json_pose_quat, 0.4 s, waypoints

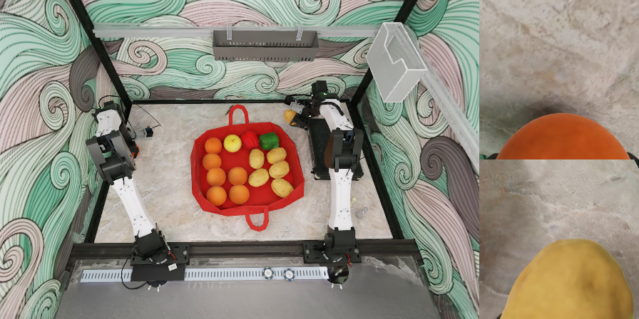R 585 -238 65, 38 39 -84, 86 -47 18, 62. L 430 495 41, 5 7 -100, -88 -47 -7, 74. Camera -200 33 949, 54 -1 -84, -1 -100 1
{"right": {"position": [0.585, -0.238, 0.065], "rotation": [0.066, -0.811, -0.511, -0.278], "gripper": 0.062}, "left": {"position": [0.430, 0.495, 0.041], "rotation": [0.043, -0.857, 0.514, -0.001], "gripper": 0.074}}

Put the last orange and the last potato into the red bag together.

{"right": {"position": [0.486, -0.205, 0.159], "rotation": [0.047, -0.898, -0.391, -0.196], "gripper": 0.021}, "left": {"position": [0.414, 0.327, 0.135], "rotation": [0.036, -0.907, 0.419, -0.013], "gripper": 0.033}}
